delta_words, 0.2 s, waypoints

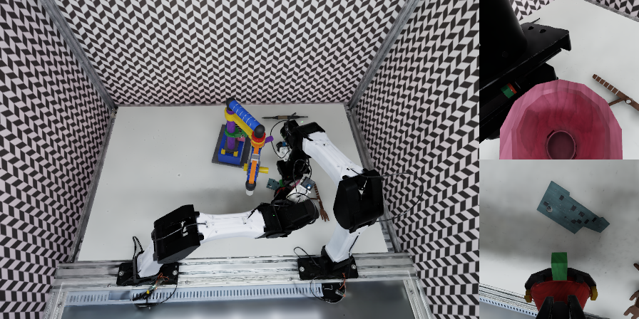R 186 830 379, -12 97 -20, 96 17 22, 14. L 200 797 326, 36 53 77, 83 20 -52, 34. Camera 943, 2 87 49, 100 -2 0

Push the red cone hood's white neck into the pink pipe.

R right 0 close 14 L left 1 down 2 tipaway 0 close 34
